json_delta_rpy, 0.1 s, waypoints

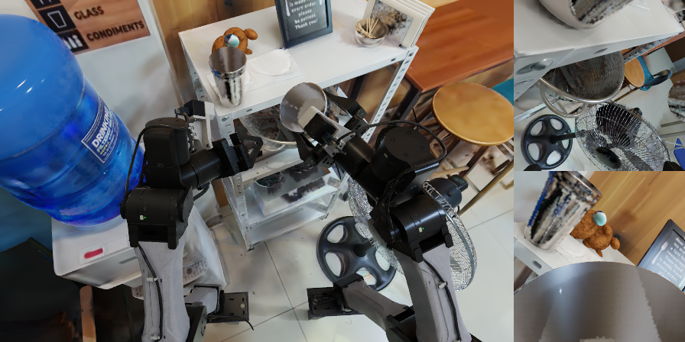R 267 -61 47, 85 53 -1, 41 -66 63, 80. L 250 70 -25, 63 -65 -42, -25 -69 69, 81. Camera -83 47 458, 50 0 -87, -5 -100 -2

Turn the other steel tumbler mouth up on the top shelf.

{"right": {"position": {"x": 30.6, "y": 11.9, "z": 37.1}, "rotation": {"roll": 10.8, "pitch": 3.2, "yaw": 5.9}, "grip": 0.43}, "left": {"position": {"x": -0.5, "y": 0.4, "z": -0.6}, "rotation": {"roll": 0.3, "pitch": 0.3, "yaw": 0.0}, "grip": 0.89}}
